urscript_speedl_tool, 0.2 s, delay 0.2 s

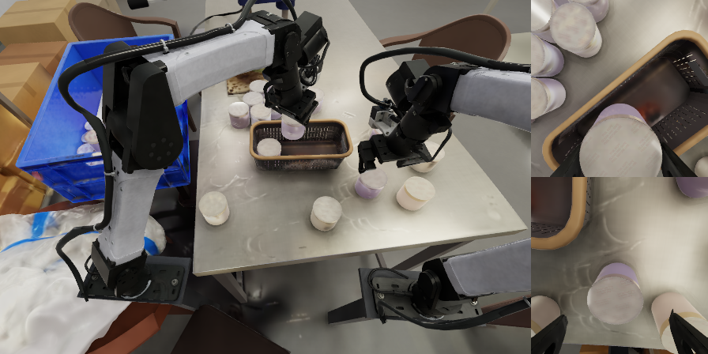R 260 463 332, -3 99 13, 99 1 16, 92. L 61 426 467, 22 94 28, 78 0 -62, 66. Camera 562, -2 83 55, 100 3 0

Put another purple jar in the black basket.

speedl(in_tool([-0.007, -0.008, 0.018, -0.03, -0.03, -0.01]), a=5) # right
rq_move(0) # right
speedl(in_tool([-0.013, -0.002, 0.026, 0.00, 0.01, 0.00]), a=5) # left
rq_move(102) # left
